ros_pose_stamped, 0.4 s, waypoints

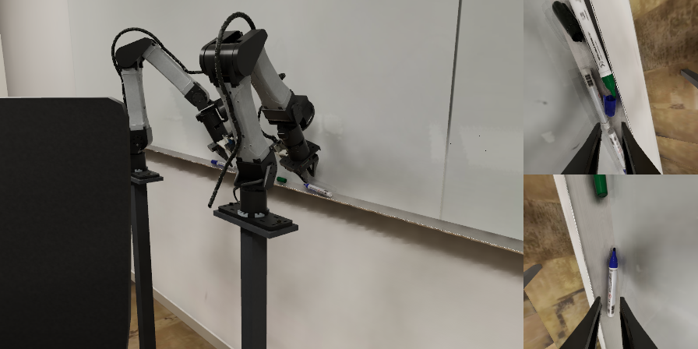R 263 -229 50, 57 15 -81, 82 -14 55, 26. L 264 120 41, 43 -17 -89, -84 28 -46, 28. Camera -624 -1083 330, 63 75 -22, 77 -64 0
right_pose: {position: {x: 0.2625, y: -0.2292, z: 0.0502}, orientation: {x: 0.704, y: 0.639, z: 0.276, w: 0.142}}
right_gripper: {position: 0.0260}
left_pose: {position: {x: 0.2639, y: 0.1197, z: 0.0406}, orientation: {x: -0.566, y: 0.789, z: -0.200, w: 0.131}}
left_gripper: {position: 0.0278}

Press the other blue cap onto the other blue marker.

right_pose: {position: {x: 0.2626, y: -0.2291, z: 0.0501}, orientation: {x: 0.704, y: 0.638, z: 0.276, w: 0.142}}
right_gripper: {position: 0.0252}
left_pose: {position: {x: 0.2732, y: 0.1120, z: 0.0259}, orientation: {x: -0.568, y: 0.794, z: -0.177, w: 0.124}}
left_gripper: {position: 0.0270}
